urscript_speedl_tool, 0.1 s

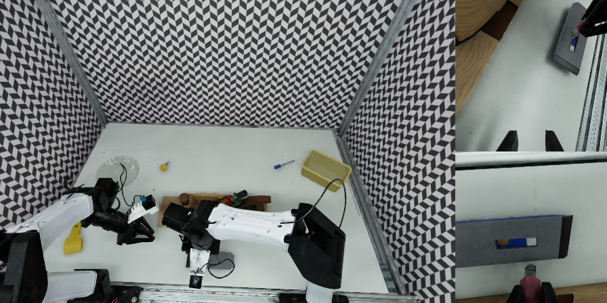R -72 746 245, -9 99 7, -99 -10 8, 16. L -235 740 284, 70 71 -8, 32 -40 -86, 24. Camera 817, 1 76 65, 100 -1 0

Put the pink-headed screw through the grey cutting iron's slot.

speedl(in_tool([-0.001, -0.003, 0.002, 0.00, 0.00, 0.00]), a=5) # right
rq_move(255) # right
speedl(in_tool([-0.001, 0.003, 0.002, 0.00, 0.00, 0.00]), a=5) # left
rq_move(188) # left
